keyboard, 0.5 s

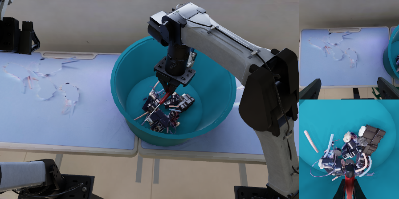R 41 619 358, -12 97 -21, 83 -2 -56, 14. L -324 412 374, 3 87 49, 100 1 -7, 92. Camera 719, -3 88 47, 100 3 0

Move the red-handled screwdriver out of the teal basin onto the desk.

R> d70 r34 s7 i6 l6 x14
